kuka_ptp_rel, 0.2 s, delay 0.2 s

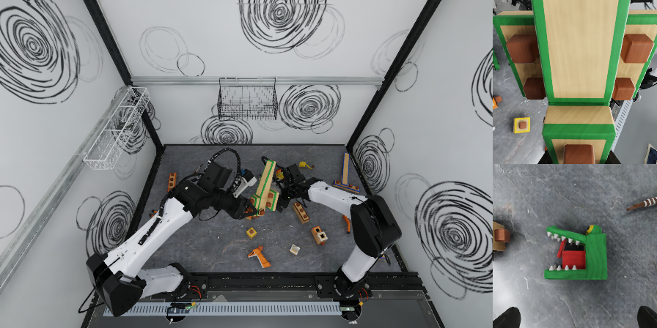R joints 28 100 65 -26 -15 -29, 343 -69 74, 28 44 -85, 87 -49 4, 90. L joints -38 71 73 -54 33 -7, 188 44 267, 8 -75 -66, -71 -51 49, 32. Camera -126 65 886, 64 -1 -77, 0 -100 1

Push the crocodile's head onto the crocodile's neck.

R: PTP_REL {A1 0.87, A2 -0.29, A3 -3.10, A4 5.68, A5 1.37, A6 -0.15}
R: GRIP(91.8)
L: PTP_REL {A1 0.04, A2 -0.07, A3 -0.34, A4 0.18, A5 -0.12, A6 -0.10}
L: GRIP(18.1)
